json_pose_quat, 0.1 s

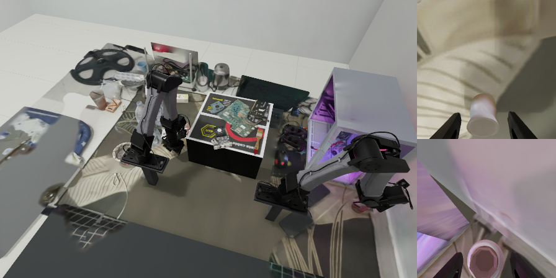R 158 -722 184, 58 -56 -60, -74 -67 -8, 54. L 200 268 31, -1 0 -100, -21 -98 1, 54. Camera -456 -140 1083, 60 19 -78, 30 -95 0
{"right": {"position": [0.158, -0.722, 0.184], "rotation": [0.146, 0.811, -0.377, 0.423], "gripper": 0.054}, "left": {"position": [0.200, 0.268, 0.031], "rotation": [0.002, 0.994, -0.107, -0.005], "gripper": 0.054}}

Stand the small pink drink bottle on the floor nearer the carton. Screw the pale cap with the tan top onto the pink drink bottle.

{"right": {"position": [0.158, -0.723, 0.183], "rotation": [0.151, 0.811, -0.378, 0.420], "gripper": 0.049}, "left": {"rotation": [0.002, 0.994, -0.109, -0.005], "gripper": 0.048}}
